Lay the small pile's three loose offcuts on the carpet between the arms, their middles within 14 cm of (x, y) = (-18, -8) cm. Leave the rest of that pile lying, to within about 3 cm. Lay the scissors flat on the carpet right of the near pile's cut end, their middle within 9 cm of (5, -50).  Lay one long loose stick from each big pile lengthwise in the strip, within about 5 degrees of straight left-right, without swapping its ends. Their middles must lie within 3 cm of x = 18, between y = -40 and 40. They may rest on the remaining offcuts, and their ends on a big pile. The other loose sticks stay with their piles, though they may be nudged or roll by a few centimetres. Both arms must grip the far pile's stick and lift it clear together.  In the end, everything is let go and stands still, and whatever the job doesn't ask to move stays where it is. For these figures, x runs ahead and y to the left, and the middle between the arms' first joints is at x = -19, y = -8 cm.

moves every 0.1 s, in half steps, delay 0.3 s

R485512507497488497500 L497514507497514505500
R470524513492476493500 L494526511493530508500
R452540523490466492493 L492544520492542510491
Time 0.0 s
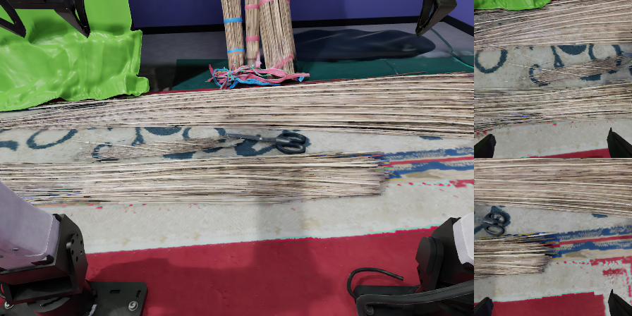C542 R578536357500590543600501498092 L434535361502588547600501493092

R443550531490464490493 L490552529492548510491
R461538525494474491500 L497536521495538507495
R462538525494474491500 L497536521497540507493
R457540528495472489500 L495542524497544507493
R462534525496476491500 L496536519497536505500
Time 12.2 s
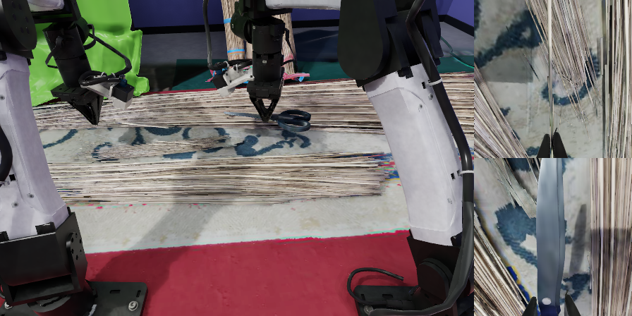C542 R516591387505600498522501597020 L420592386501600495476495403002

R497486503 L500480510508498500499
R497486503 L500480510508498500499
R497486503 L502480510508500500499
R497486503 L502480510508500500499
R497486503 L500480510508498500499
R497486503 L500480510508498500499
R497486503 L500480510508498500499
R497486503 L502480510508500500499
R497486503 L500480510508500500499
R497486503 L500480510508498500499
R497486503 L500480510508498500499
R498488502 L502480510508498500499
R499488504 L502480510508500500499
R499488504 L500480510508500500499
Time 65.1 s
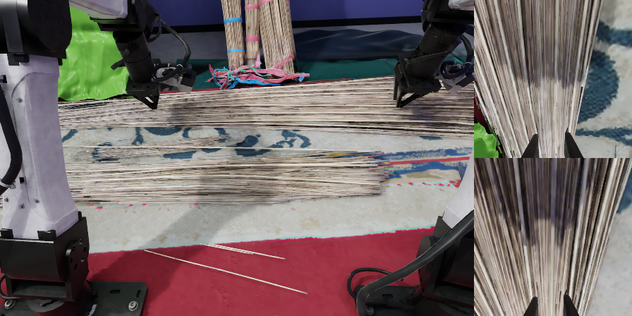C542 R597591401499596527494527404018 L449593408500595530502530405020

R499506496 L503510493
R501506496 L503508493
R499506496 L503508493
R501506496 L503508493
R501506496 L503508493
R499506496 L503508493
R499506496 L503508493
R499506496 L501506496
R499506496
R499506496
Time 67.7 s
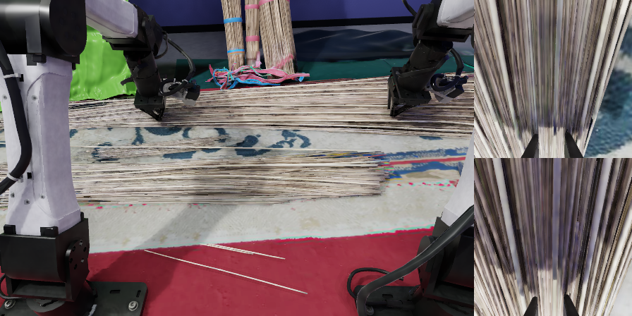C542 R597599404500596528492528404018 L449603411499596529503529404020

R500516498
R500516498
R500514498
R500510498
R502510498
R500508498
R500506498
R500506498
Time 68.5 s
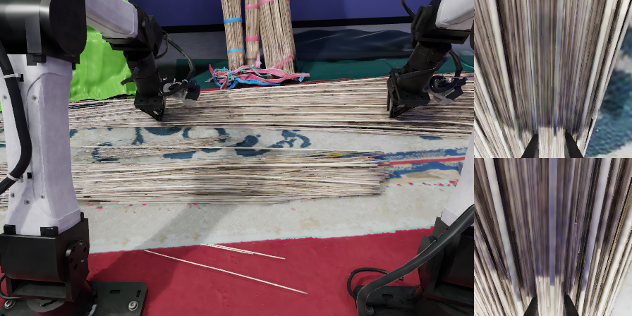C542 R597600404500596527492527404018 L449603411499596529503529404020

R502506498
R500506498
R500506498
R500506498
R500506498
R500506500
R500506500
R500506500
R500504500
R500504500 L500502502
R500504500 L500504502
R500504500500502500481 L500504502500502500481
R500506500500502500481 L500506500500502500481
R501506496 L500506500
R499506496 L500504500
R499506496 L502504500
R499506496 L502504500
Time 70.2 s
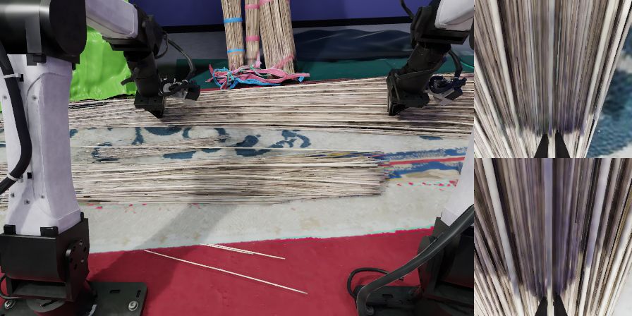C542 R597601405500596527491527404004 L449603411499596529502529404004

R499506496 L502504500
R499506496 L500504500
R499506496 L500504500
R499506496 L500504500
R499506496 L500504500
R499506496 L502504500
R499506496 L502504500
R499506496 L502504500
R499506496 L500504500
R499506496 L500504500
R499506496 L502504500
R499506496 L502504500
R499506496 L500504500
R500498498 L500496500
R500490500 L500488502
R501472506 L502470508
R501454512 L501452514
R501426524 L504424526
R503408532 L503404532508500498497
R503402530506500501496 L503398530508500498497
R502402526506500501496 L504398526506500499497
R500422520 L502416520506500499497
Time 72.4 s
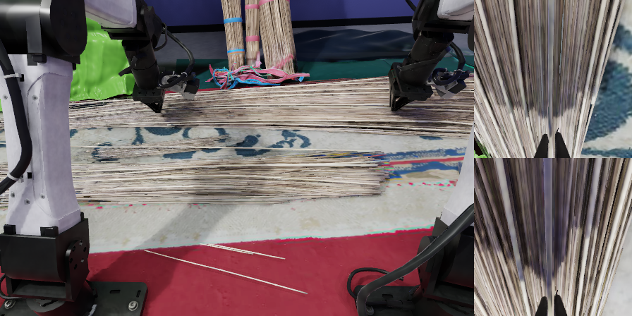C542 R597595405500597524491524403004 L449597411499596527502527404004

R502440516506500499496 L504436518506500499497
R502472510 L502470510
R502492508 L502490510
R501504506 L503502505
R501508506 L503506505
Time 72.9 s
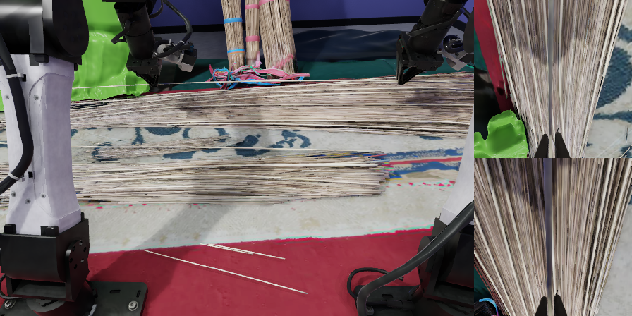C542 R597580408500597526491526404004 L449582414499596528502528404004

R500512502 L502512502
R502514498 L502514500
R502506498 L504508499
hold
R502494500
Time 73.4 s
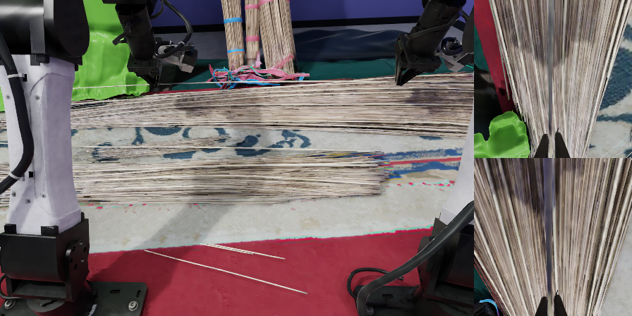C542 R597582408500596527491527404004 L449584415498596529501529404004

R502494502
R502494500
R502494500
R502494500
R502494502
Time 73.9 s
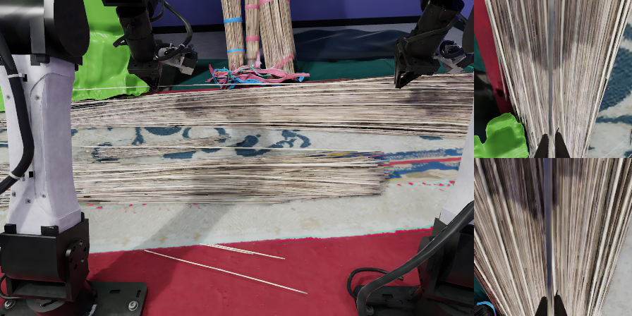C542 R597583408500596526491526404004 L449585415498596529501529404004

R502494502
R502492502
R502494502
R502494502
R502492502
R501494475498500498496 L502498479497500497497
R501492449494500499496 L501500457493502497497
R500488424490500500496 L500498436491502496497
R501464420496500499496 L501476432495502497497
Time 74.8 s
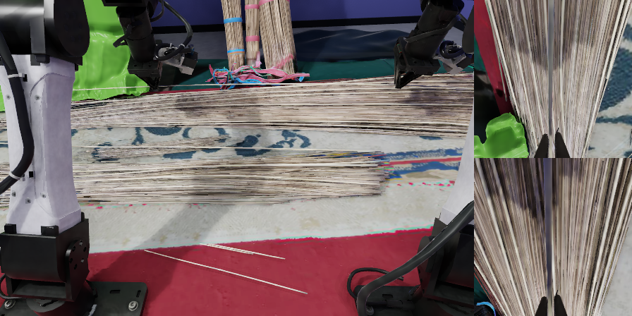C542 R597584408500597526491526404004 L449585415498596529501529404004

R499456422500500500496 L502464434499502496497
R497464421500500502496 L502472434499502496497
R496492427497498503496 L500494436497500497497
R495510433497498503496 L501512442495500497497
R497526449497498503496 L503526460495500497497
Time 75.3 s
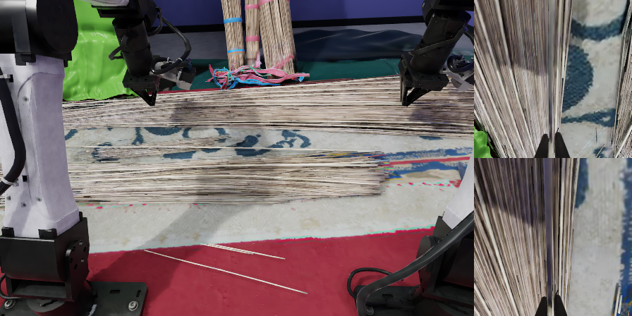C542 R596587393500599515489515402004 L449589402499598518500518402004

R500528463497498503496 L504528472497500497497
R500516480 L505516485499500496497
R501514487500498502496 L505512493499500496497
R501514494500498502496 L506512499
R503516495498498500496 L508518500499500494497
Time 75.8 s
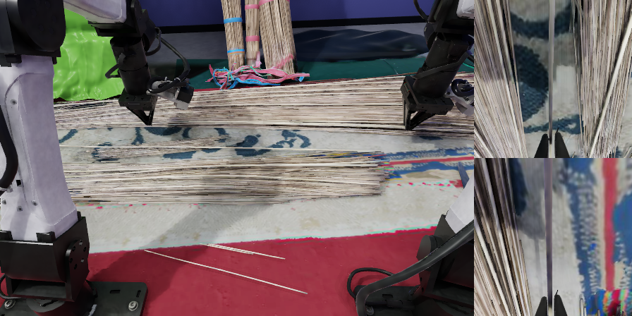C542 R595596381499600508488508401004 L448597392498599511498511401004

R505518493 L509522496496500493497
R505522493 L509522496494500493497
R503522493 L509520494497500495497
R503522495496498501496 L509518496
R505520495 L507516496
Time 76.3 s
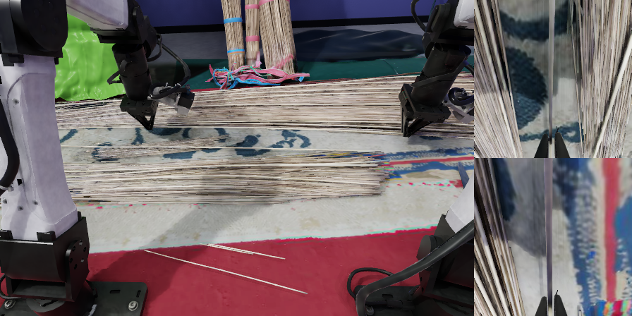C542 R595599380499600509487508401004 L448600392498599510498510401004

R505520495 L507516496
R505516493 L507512494
R505512493 L509506494
R505508493 L507504496
R503506495 L507502496
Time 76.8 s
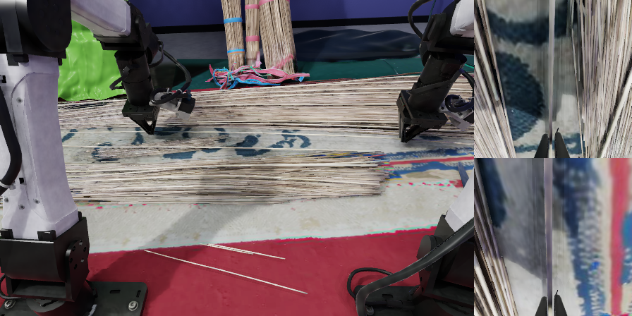C542 R595603380499600508487508401004 L448603392498600510498509400004

R505506495 L507502496
R505506495 L507502496
R505504495 L507502496
R505504495 L507502496
R505504495 L507502496
R503504495 L507502496
R503504495 L507500496
R503504495 L508498498
R503504495 L506498499
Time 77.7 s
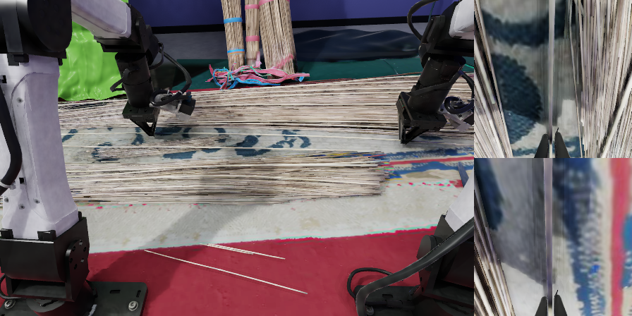C542 R595604380499600508487508401004 L448604392498600509498509400004

R503504495 L506498499
R501504496 L506498499
R501504496 L506498499
R501504496 L506498499
R501504496 L506498499
R499504496 L506498499
R499504496 L506498499
R501504496 L506496499
R501502496 L504496499
R502502498 L504496499
R500502498 L504496501
R500502498498498502514 L504496501500500498514
R500502498498498502513 L502496502500500498514
R500502498498498502509 L498496500500500500510
L486496503500500508500
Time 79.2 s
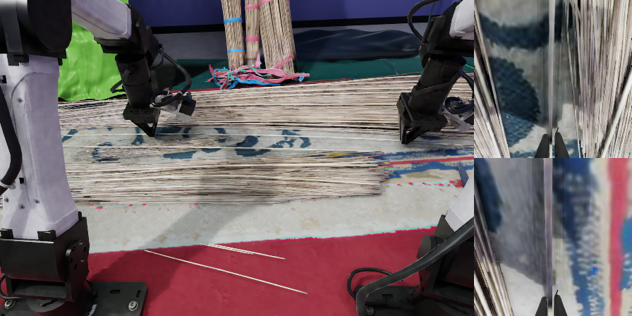C542 R596604380500600507487507401006 L449604392500600509498509400005

L480496502501500514500
L476496503502500516500
R500488500 L474486504502500516500
R498478502 L475476506502502516500
R499452506 L475452510503502516500
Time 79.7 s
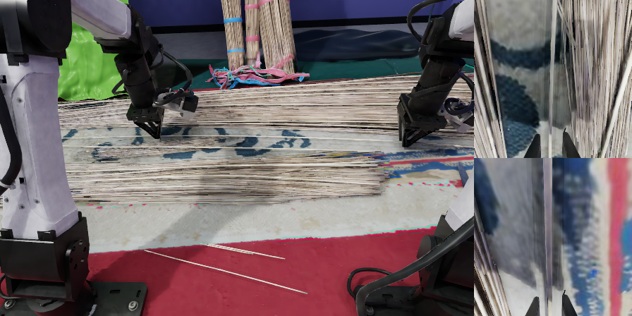C542 R596604380500600507487507401016 L452604391508599508500508400016

R502428518 L475428516506502517500
R505390523510500500529 L475392518508502517529
R506364519512500499529 L474366514512502516529
R506348507516500497538 L474350504516502515539
R505340497520498496525 L475346489516502517526
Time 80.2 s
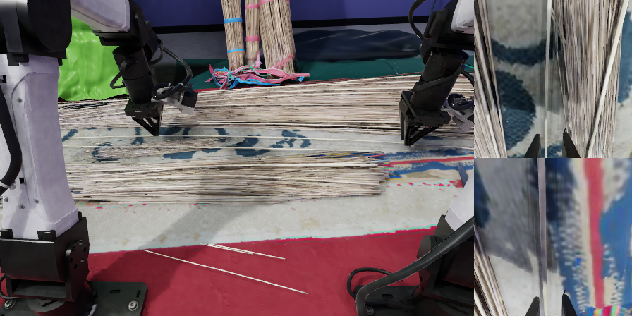C542 R595600377498600501487501401024 L452600390508600504500504400024

R504358483520498496532 L474370475516502517532
R506380472520500496522 L473396469514502517522
R505426478516500497510 L472440476512502516510
R506456489516500498500 L473470490510502516500
R503478493512498499500 L474492492506502517500
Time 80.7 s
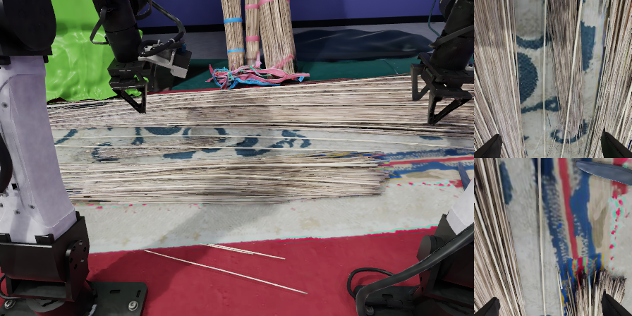C542 R595578374498600500488500401085 L452576386508600505500505400086

R502488491508500500500 L473504490504502518500
R501490494510500500500 L474504492506502517500
R501488494512500499500 L474500492506502517500
R501482494510500500500 L474494494506502517500
R500476498510500500500 L472490496506502517500
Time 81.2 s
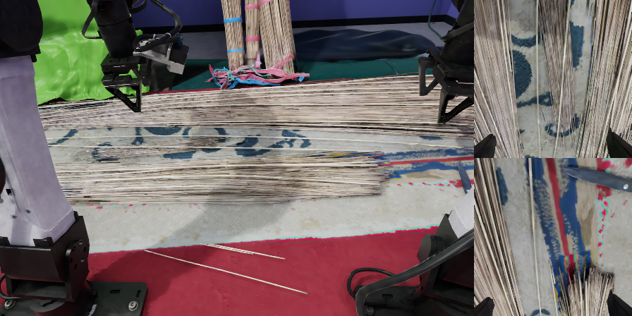C542 R595576371498600502488501401090 L452574383508600506500506400091

R500474500512500499500 L473486498508502517500
R500474500512500499500 L473484500508502517500
R500472502512500499500 L473484500508502517500
R500472502512500499500 L473484500506502517500
R500472502512500499500 L473486500506502517500
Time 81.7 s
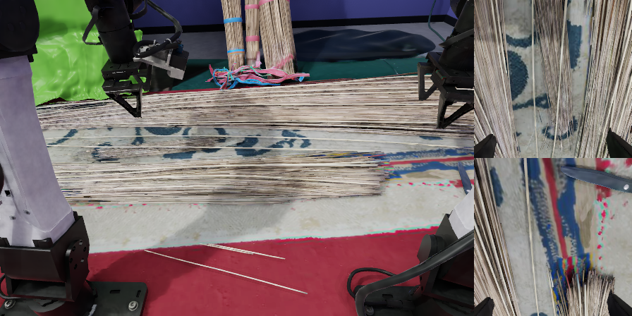C542 R595578370498600501488501401090 L452576382508600506500506400091

R500472502512500499500 L473484500506502517500
R500472502510500500500 L473484500506502517500
R500472502510500500500 L473484500506502517500
R502476502510500498500 L473484500506502517500
R503480503508500498500 L473484500506502517500
R502480502508500498500 L473486500506502517500
R502482502506500499500 L478490501505502515500
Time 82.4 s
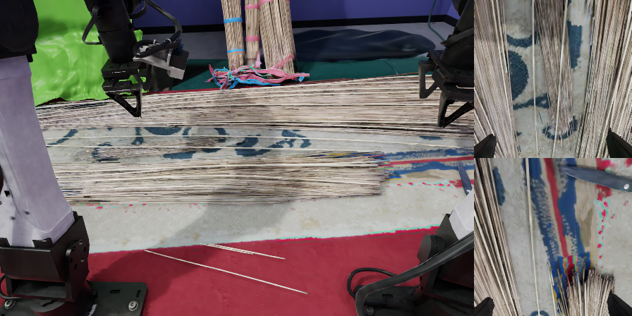C542 R595577370498600503488503401090 L452576382508599506500506400091

R502482502506500499500 L482496500503502512500
R502482502508500498500 L485500499500502510500
R502482502508500498500 L486500501500502510500
R502482502506500499500 L486500501500502510500
R502482502506500499500 L488500501500502510500
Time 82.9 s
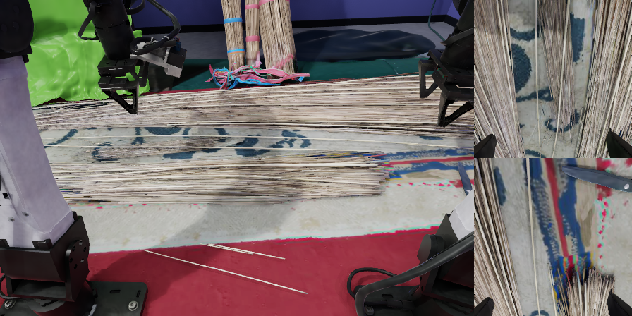C542 R595576370498600503488503401090 L450574382505599509500509400091

R502482502506500499500 L488500501500502508500
R502482502506500499500 L488500501500502508500
R502482502506500499500 L488500501500502508500
R502482502506500499500 L488500501500502508500
R502484502 L488500501500502508500
R500486502 L488500501502502508500
R500492502 L490500502502502508500
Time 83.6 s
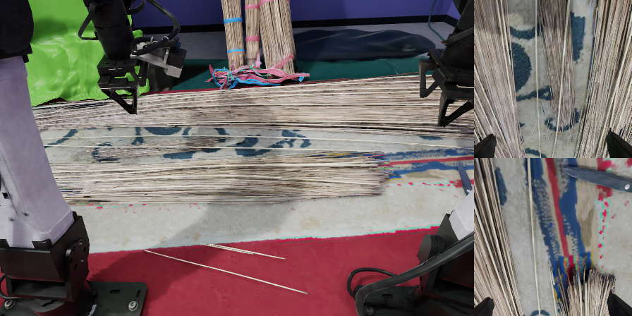C542 R595576370498600504488504401090 L450574382504600509500509400091

R500494502 L494500499
R500496502 L496500499
R500496502
R500496502
R500496502
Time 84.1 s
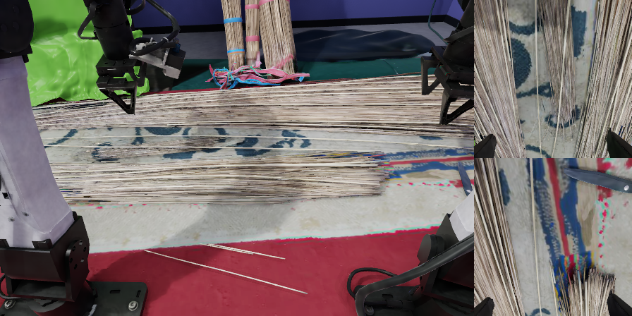C542 R595575370499600505488505401090 L449574382502600509500509400091

R500496502
R498496502
R498496502
R498496502
R500496502
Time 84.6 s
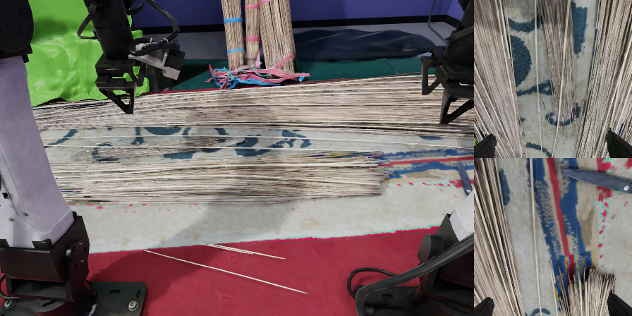C542 R595575370499600506488505401090 L448574382500600509499509400091

R500496502
R500498502
R500498502
R500498502
R500496502
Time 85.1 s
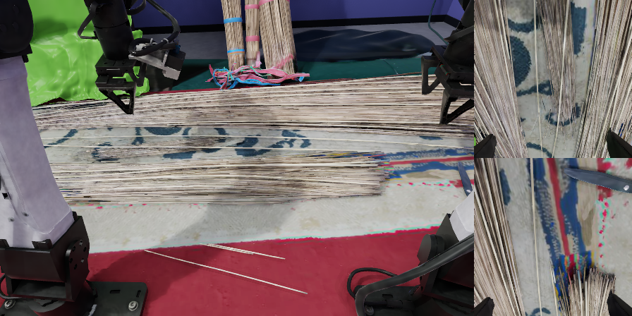C542 R595575370499600506488506401090 L448574382500600509499509400091

R498496502
R498498502
R500498502
R500498502
R500498502
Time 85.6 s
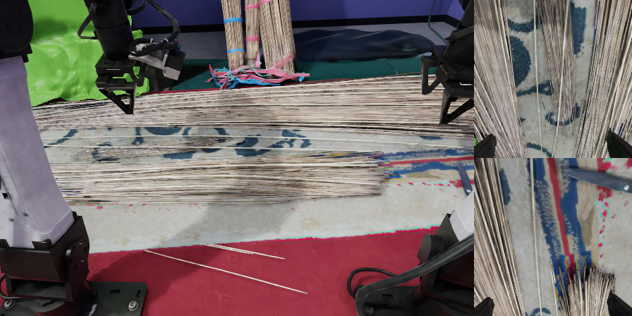C542 R595575370499600506488506401090 L448574382500600509499509400091

R498498502
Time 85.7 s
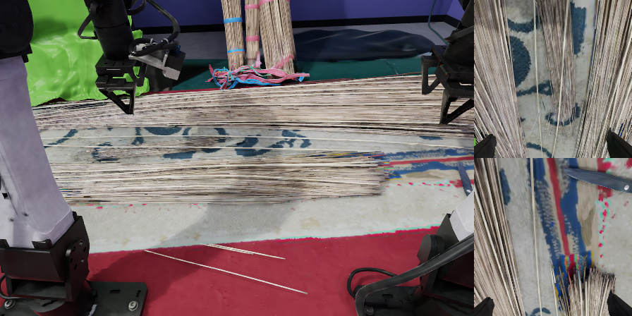C542 R595575370499600506488506401090 L448574382500600509499509400091

done
